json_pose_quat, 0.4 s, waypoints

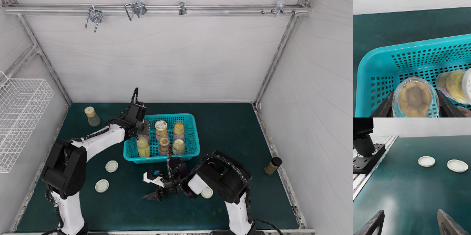R 192 70 56, -11 94 -33, 99 9 -6, 71. L 475 103 130, 67 -7 -74, -9 -100 1, 53. Camera -127 -50 895, 65 -2 -76, -1 -100 1
{"right": {"position": [0.192, 0.070, 0.056], "rotation": [0.446, -0.562, -0.590, -0.371], "gripper": 0.071}, "left": {"position": [0.475, 0.103, 0.130], "rotation": [0.021, 0.932, -0.038, 0.361], "gripper": 0.053}}

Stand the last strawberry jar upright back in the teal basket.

{"right": {"position": [0.200, 0.079, 0.075], "rotation": [0.450, -0.540, -0.588, -0.400], "gripper": 0.072}, "left": {"position": [0.474, 0.104, 0.114], "rotation": [0.015, 0.937, -0.035, 0.347], "gripper": 0.072}}
